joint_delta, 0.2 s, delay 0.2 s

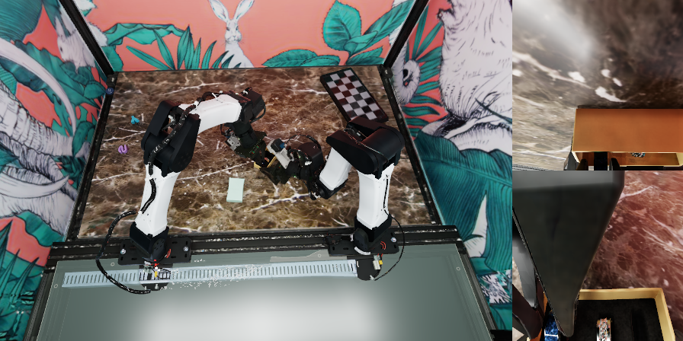R joints 36 113 21 65 -17 -7, 286 -46 19, 54 71 -45, 79 -61 0, 75. L joints -38 126 94 -57 28 -91, 278 -15 39, -29 -38 -88, 80 -60 0, 16. Camera -182 27 844, 47 -3 -88, -5 -100 1

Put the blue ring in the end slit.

R500500500500500500498 L502502506494500508487
